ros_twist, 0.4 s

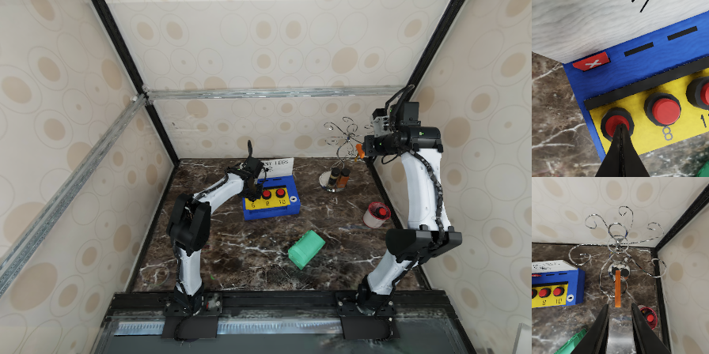R 424 -322 386, 69 2 -72, 4 -100 2, 27. L 417 103 114, 38 -9 -92, -22 -97 0, 0. Camera -135 40 883, 65 1 -76, 0 -100 -1

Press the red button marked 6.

right_twist: {linear: {x: 0.001, y: 0.000, z: -0.002}, angular: {x: 0.00, y: 0.00, z: 0.00}}
right_gripper: {position: 0.028}
left_twist: {linear: {x: 0.005, y: -0.036, z: 0.055}, angular: {x: -0.01, y: -0.02, z: -0.01}}
left_gripper: {position: 0.000}
